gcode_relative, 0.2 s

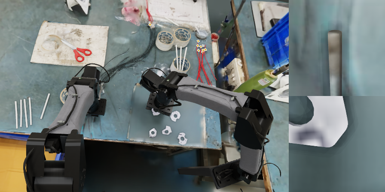R 330 -58 13, -1 -1 -100, -53 -85 1, 56. L 375 206 13, -1 0 -100, -32 -95 0, 7. Camera 128 152 744, 35 -22 -91, -26 -96 13

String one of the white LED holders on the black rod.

T1 G91 G1 X1.4 Y-0.4 Z1.7 A0.1 B-0.2 C-0.1 S49.9
T2 G91 G1 X0.0 Y0.0 Z0.0 A0.0 B0.0 C0.0 S0.0
